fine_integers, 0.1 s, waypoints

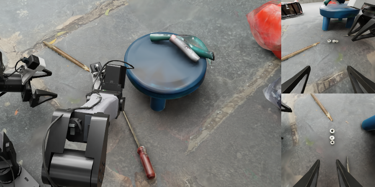R 334 133 49, 23 60 -77, 90 -43 -7, 41. L 264 294 58, 78 -42 -46, -48 -88 -1, 92. Camera 13 -320 856, 43 38 -82, 66 -75 0
33444,13275,4881,-22351,-13667,-7508,4096,26387,29411,5846,24067,-6225,14705,9198

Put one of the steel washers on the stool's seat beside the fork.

36737,17034,4443,-23150,-13310,-8236,4114,26380,29488,5776,24139,-6143,14609,9200
